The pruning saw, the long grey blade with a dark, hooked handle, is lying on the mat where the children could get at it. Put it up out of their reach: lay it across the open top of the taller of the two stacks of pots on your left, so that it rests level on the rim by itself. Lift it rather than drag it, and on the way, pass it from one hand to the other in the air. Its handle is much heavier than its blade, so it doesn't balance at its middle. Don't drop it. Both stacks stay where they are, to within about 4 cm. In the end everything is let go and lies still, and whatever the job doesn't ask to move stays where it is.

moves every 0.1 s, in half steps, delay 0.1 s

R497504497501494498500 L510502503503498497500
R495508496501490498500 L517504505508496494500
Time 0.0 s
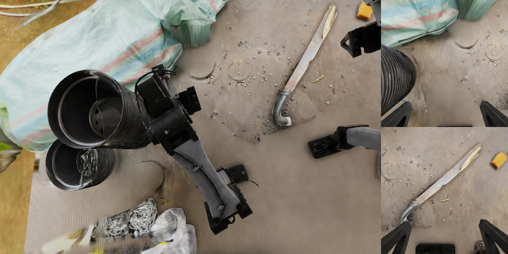C577 R592662336486589543595499532092 L462661294486588546595499530092

R486520490500476494500 L540508512519492485500
R479528486501462490500 L563504520529490479500
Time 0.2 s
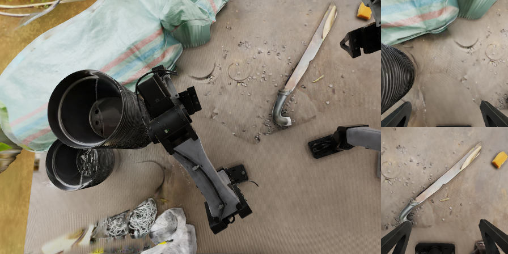C577 R592665335486590541594498535092 L463664294488588545595497532092

R470530481503450488500 L581496528541488472500
R466526480507444490500 L586490535549484468500
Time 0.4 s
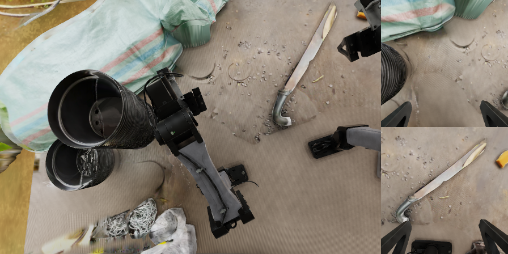C577 R591669334486592537590496543092 L469665294491586550594490534092

R462522479511442491500 L588490542552480465500
R462522481510440493500 L589488547553480461500
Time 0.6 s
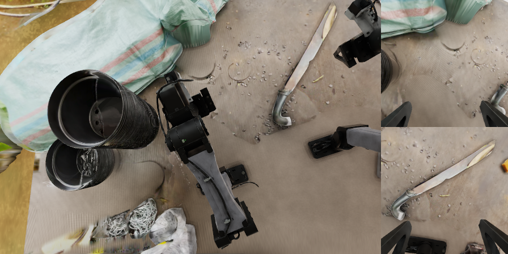C577 R589672332484592535584494554092 L476667295495582558591480536092

R459524482509438492500 L586486550555478462500
R459526482509438492500 L579482550555476462500
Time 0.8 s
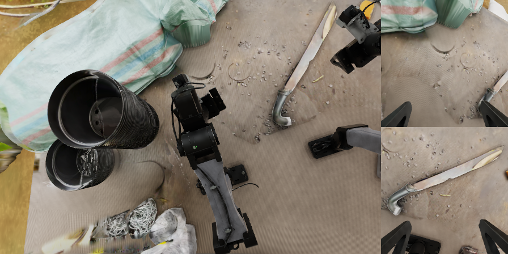C577 R587676330482593532573491568092 L486670298502574567587466536092

R460528480509438492500 L575478551555476462500
R461528478509438492500 L567474551555472462500
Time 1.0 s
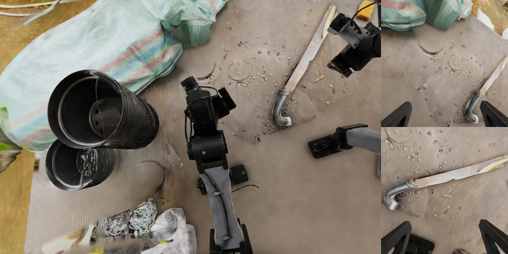C577 R584679328481594528562489578092 L494672300506567574582455534092

R462526479509438492495 L559470548555470462500
R461528478507438492495 L555468547557468462500
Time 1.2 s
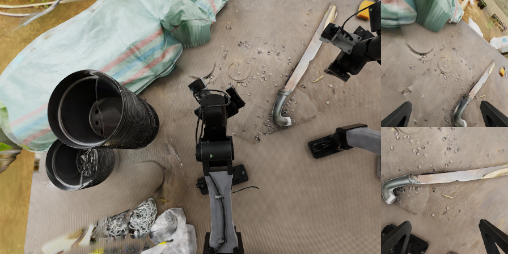C577 R583681327480594526553488584090 L499673302508562578578447533092

R461528478507438492500 L549462546557466462494
R463528477506438493500 L546460542559466461494
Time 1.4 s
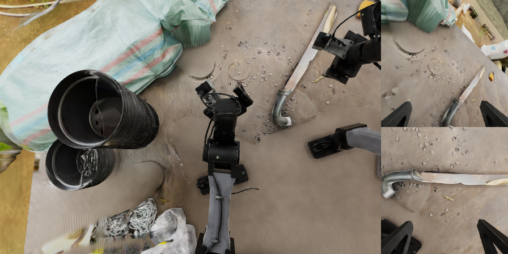C577 R580684326480595523540487590087 L505675304509554584573439532090

R465530477506440493500 L542456541560466459494
R465532477504440493500 L540454541560466457500
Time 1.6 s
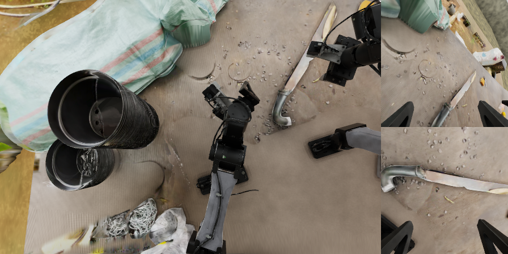C577 R579687324479596520527486595087 L510677306509546589567431529086

R463532477504440493500 L543448539561466455500
R463534477503438490500 L545448538561466453500
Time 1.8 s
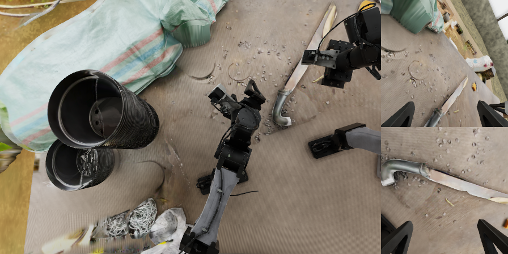C577 R576690322479596518513485598087 L515678308508535593560423524084

R465538475503440490500 L546450536561466453494
R467540476501440488500 L542454533560466451494
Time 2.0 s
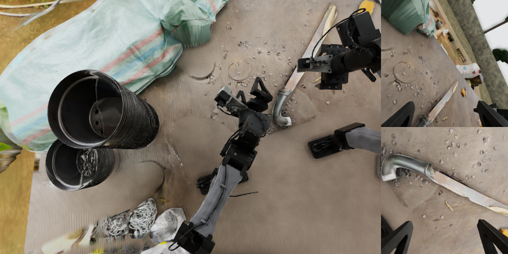C577 R573693320479596516498484599087 L521678310506524597552416517082

R473544480500442487495 L538452528558468450495
R475544480500444485495 L535448523558470450500
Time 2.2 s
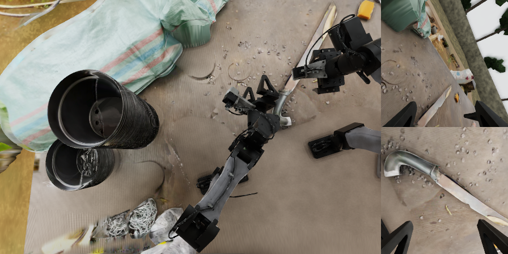C577 R571696319479597512484484597085 L527681313502516599547412513078

R476546481500444485500 L521438514553474453500
R475548478501442484500 L510440507545478459500
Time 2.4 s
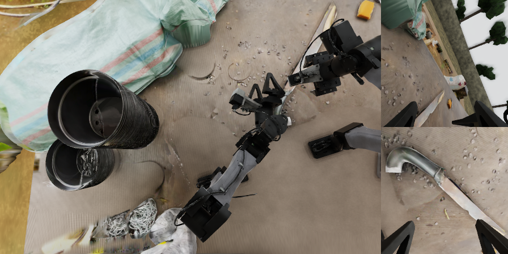C577 R569699317481598510471485594083 L531681315498506600539408506077

R477546479501442484500 L494444498534484468500
R477546479499442483500 L489454495523488478500
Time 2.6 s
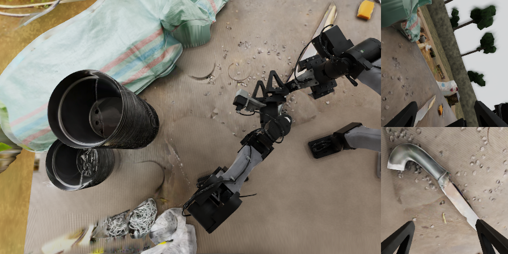C577 R566703315484598506454487588083 L532676316493496600531405498077

R479546477499442483500 L490470493515492486500
R479548477499442483500 L493484494509496492500
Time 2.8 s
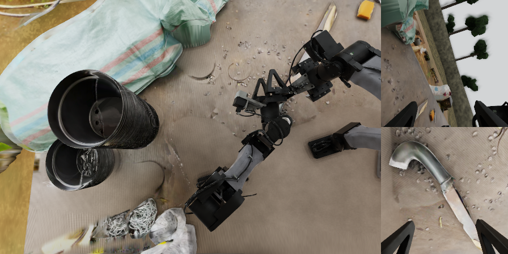C577 R564705314485599505445488583083 L531675316492494599528404496077

R482548476499442483500 L497490495506498495500
R482546476499444483500 L499496496
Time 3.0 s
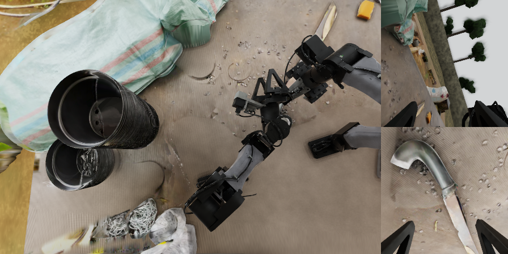C577 R562709313488599503434490574083 L530674316491492599526404495077

R484544477499444483500
R486542477499448483500
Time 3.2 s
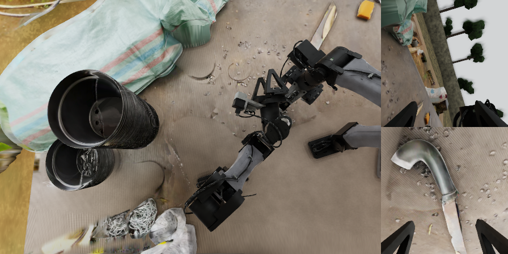C577 R559712311491600502424492564083 L530673315491491599525403494077

R493536481500458485500
R497530482500466487495
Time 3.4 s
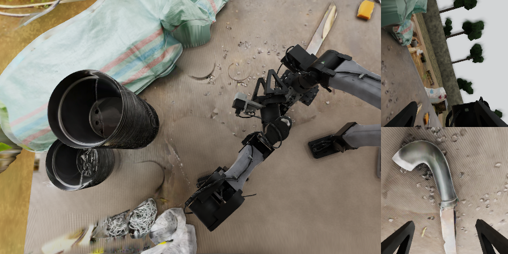C577 R557715310493600501416494554082 L530673315490491599525403494077

R500526485497470489495
R500524485497472489500
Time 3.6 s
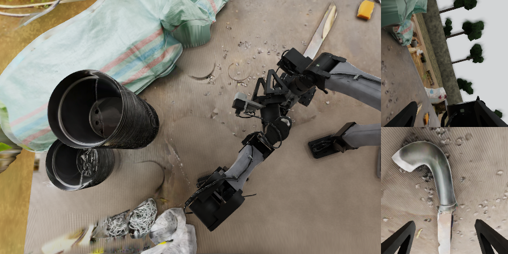C577 R557716310494600502413494550078 L530673315490491599525403494077

R501524484495474488500
R503522482497476489500
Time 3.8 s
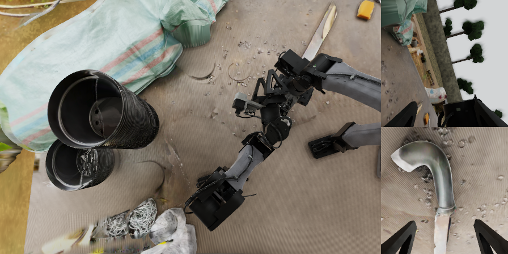C577 R556717309495600501411495545078 L530673315490491599525403494077

R503522482495478488500
R505522483496478486500
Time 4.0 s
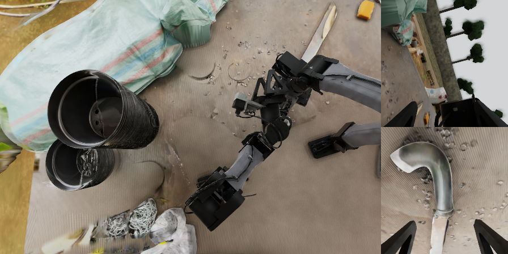C577 R555718309496600502409496541078 L530673315490491599526404494077

R506518485495484488500
R510514486496488491500
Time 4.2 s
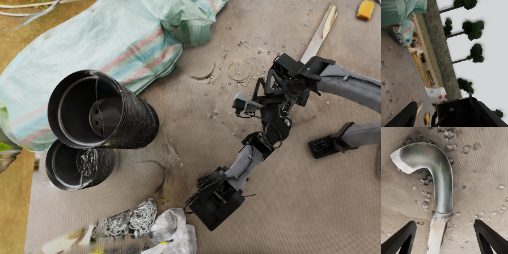C577 R554719308498600501407497537078 L530673315490491599526404494077

R512508489496492493500
R512508489496494493500
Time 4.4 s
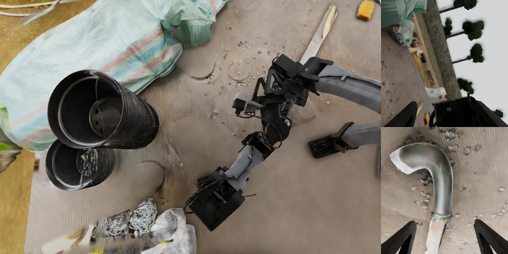C577 R554719309497600501407497536078 L530673315490491599526404494077

R514508487496494493500
R514508487496494491500
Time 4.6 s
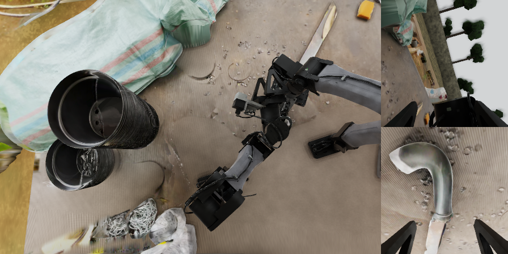C577 R554719309497600501407497536078 L530673315490491599526404494077

R512508487496496493500
R511504491496498493500
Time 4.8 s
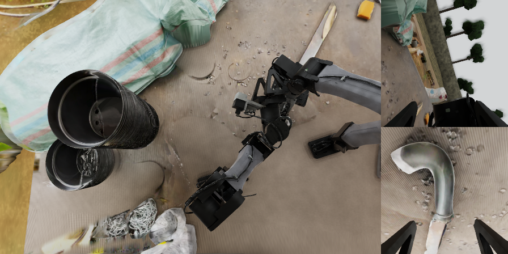C577 R554720308498600501406498534078 L530673315490491599526404494077

R511504491495498494500
R510502493495500494500
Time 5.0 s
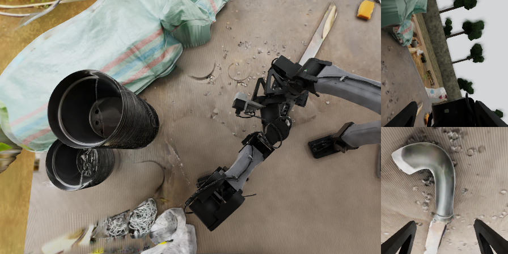C577 R555720308499600501406499534078 L530673315490491599526404494077

R509500492
R509500492
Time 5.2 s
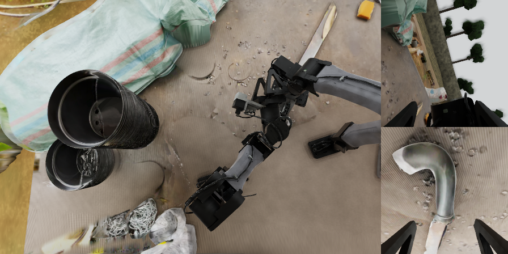C577 R555720308500600501406500534078 L530673315490491599526404494077

R506500495
hold
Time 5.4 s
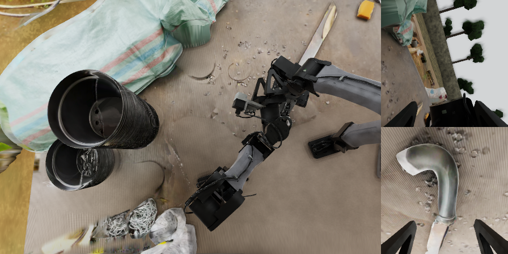C577 R556720307501600500406501534078 L530673315490491599526404494077

hold
hold
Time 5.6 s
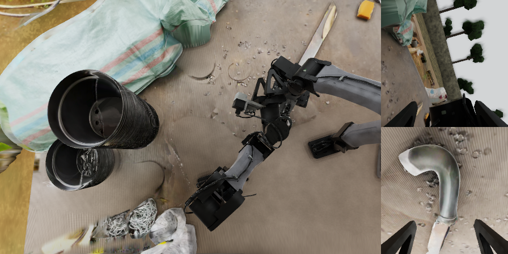C577 R556720307501600499406501534078 L530673315490491599526404494077

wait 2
L492496498499500502500
L483490495499500504500
R498498501502514501500 L462474489498500508500
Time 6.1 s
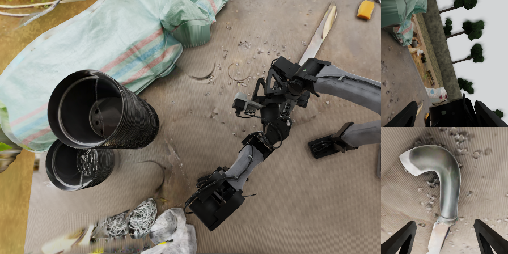C577 R556720307501600499406502534078 L530674315490492599527404495077

R498498501502524501500 L447458482500500508500
R498498501502526501500 L451458484500500508500
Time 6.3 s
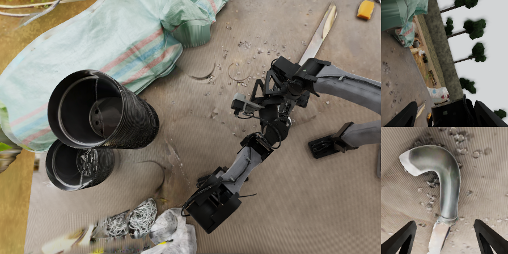C577 R556720307501600499407502537078 L526670313489491599528404495077

R498498501502540501500 L462472487497502510500
R498498501502550501500 L473488492494504515500
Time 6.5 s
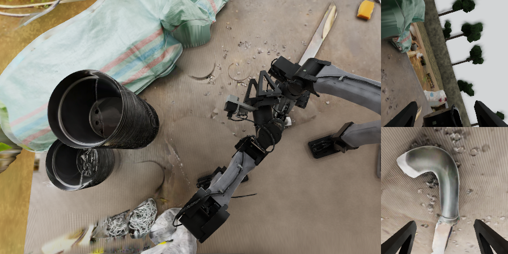C577 R556720307502600499410502544078 L522667312488490599528404494077

R498498501501554502500 L474488495494506513500
R498498501501550502500 L477484493497506510500
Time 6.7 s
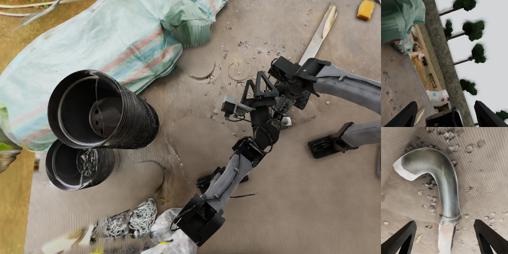C577 R556720307502600499416502554078 L520666311488492599531405496077

R498498501501544502500 L483484493498506508500
R498498501502538501500 L489486495498506506500
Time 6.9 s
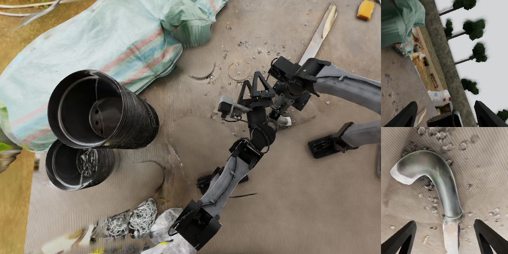C577 R556720307502600499422502563078 L518665311489492599533406496077

R498498501502552501500 L488484497499504504500
R498498501501568502500 L487480496501504504500
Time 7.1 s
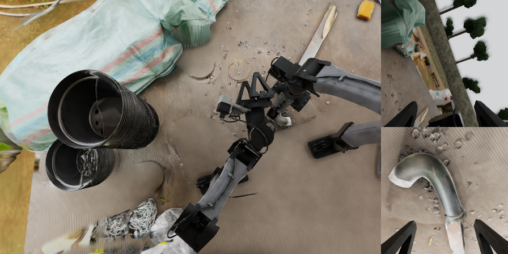C577 R556720307502600499429502570078 L517666310490493599534406497077

R498498501501584502500 L485476496
R498498501501580502500 L485472494
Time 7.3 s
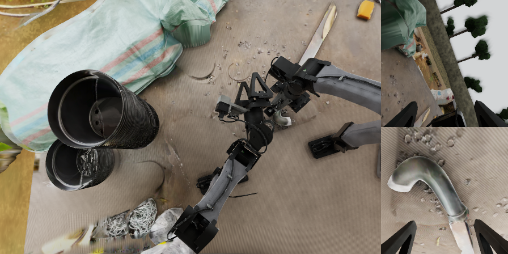C577 R556720307502600499442502582078 L516666310490494599536407498077

R498498501501606502500 L491472495
R498498501502632501500 L495476496
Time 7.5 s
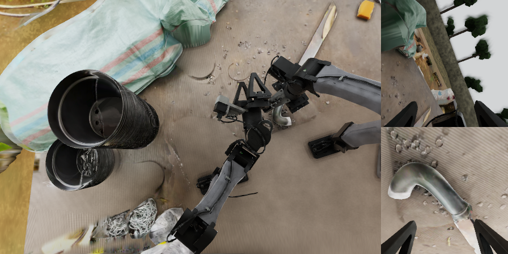C577 R556720307502600499460501592078 L515665310490494599536407498077

R496498501502654501500 L498476499
R496498501501666502500 L496474499507502498500
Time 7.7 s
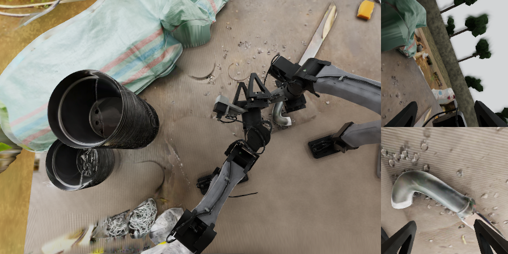C577 R556720307502600499493501600078 L516666310491495599537407499077

R495498503501670502500 L496474499507502498500
R493498502503672503500 L496474499507502498500
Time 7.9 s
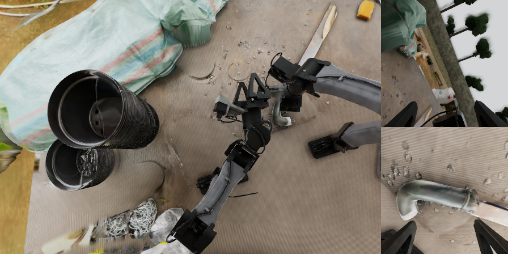C577 R557721307502600499532501595078 L515666310491495599537407499077

R493498502503674503500 L497474497507502496500
R493498502503676503500 L499476498506502495500
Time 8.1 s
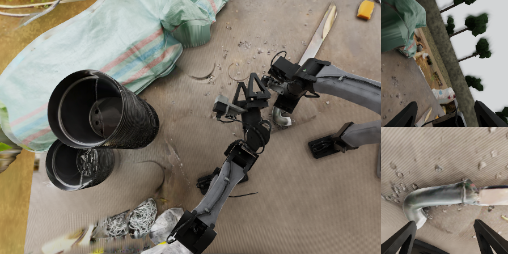C577 R557721306502600499574499567078 L515665310491494599537407497077

R493498504503674503500 L500480500
R493498504503670503500 L500486500
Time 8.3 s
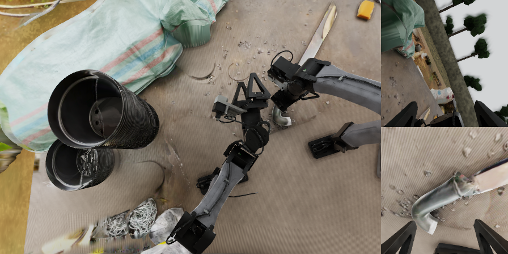C577 R557721306502600499591499541078 L515663310492493599536407496077

R493498504503650503500 L500494500
R493498504503630503500
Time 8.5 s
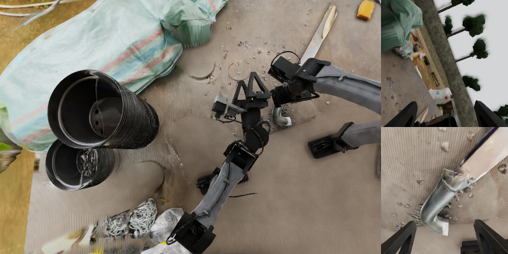C577 R557721306502600499600498504078 L515662310492492599536407496077

R493498504503588503500
R493498504501554502500
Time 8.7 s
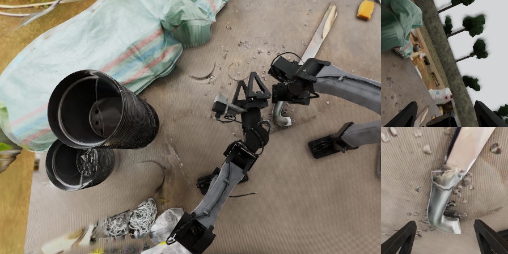C577 R556721306502600499598498478078 L515663310492492599536407496077

R493498504501528502500
R493498504501516502500
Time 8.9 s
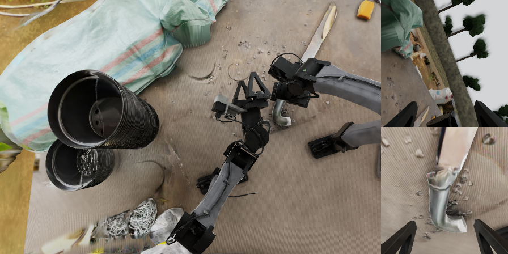C577 R557721306502600499595498470078 L515663310492492599536407496077

R493496504503510503500
R493496504503506503500
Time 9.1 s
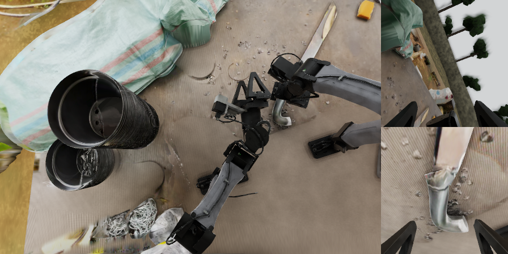C577 R557721306502600499595497468078 L515663310492492599536407496077

R493496504
R493496504
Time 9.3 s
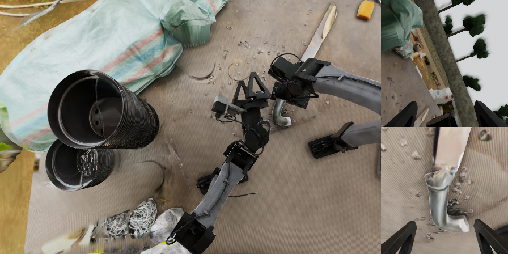C577 R556721306502600499594497466078 L515663310492492599536407496077

R494496507
R494496507
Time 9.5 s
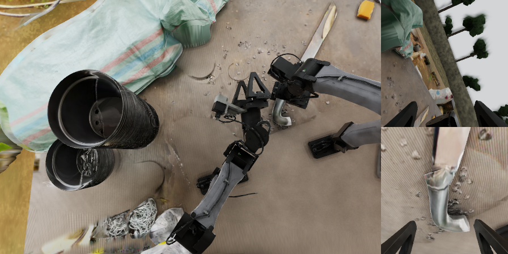C577 R556721306502600499594497466078 L515663310492492599536407496077

R494496507
R494496507
R494496507
R492508512
R491520518501502502500
R489540522
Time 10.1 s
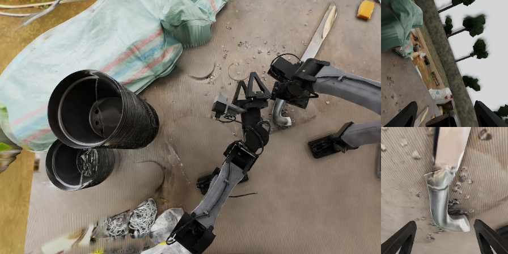C577 R556721307502600499594498466078 L515663310492492599535407496077

R492558521
R496568515
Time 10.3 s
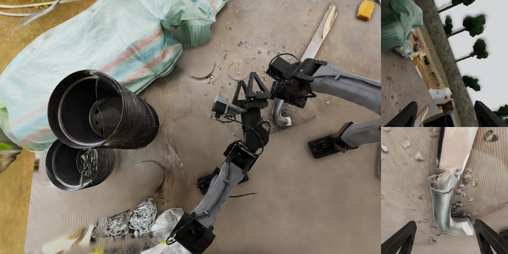C577 R554725308501600499594499466078 L515663310492492599535407496077

R504572507
R507564504
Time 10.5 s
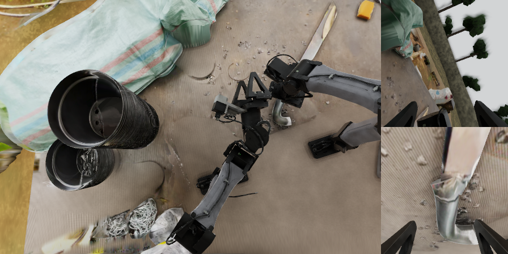C577 R554729309502600499594498465078 L515663310492492599535407496077

R505554506
R505536506501500502479
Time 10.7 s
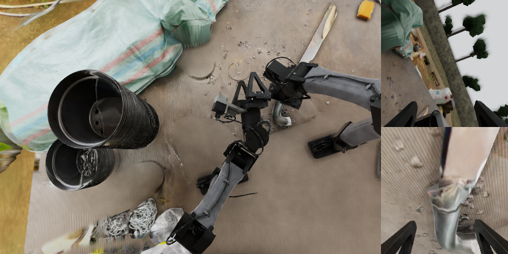C577 R554732309501600499594499465078 L515663310492492599535407496077

R507526504499500502479
R510520501498500499489
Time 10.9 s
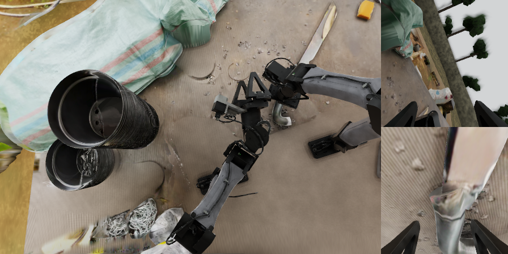C577 R553733309500600500594500465058 L515663310492492599535407496077

R513518498
R514518496
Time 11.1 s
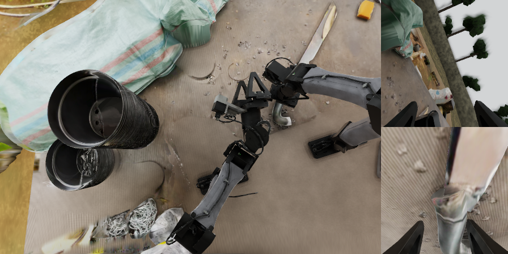C577 R553733310500600501594501465058 L515663310492492599535407496077

R514518496
R512516495497500497460
